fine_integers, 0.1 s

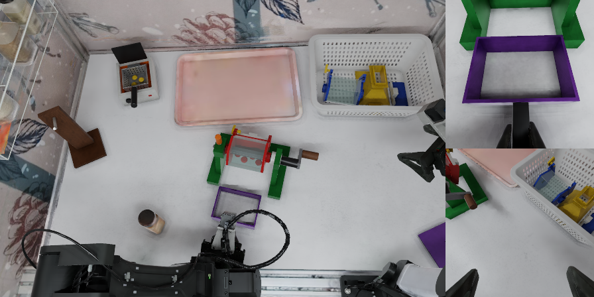R 299 -358 207, 50 50 -71, 70 -71 -1, 94. L 124 64 40, 71 -16 -69, -23 -97 -1, 16. Camera -11 7 905, 40 8 -91, 2 -100 -8
29922,-35808,20684,-24614,-10055,-10105,9420,12429,6377,4021,27912,-3302,11973,1580

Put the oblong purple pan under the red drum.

29926,-35803,20690,-24611,-10051,-10111,9420,14875,5657,3644,27711,-3369,12260,0
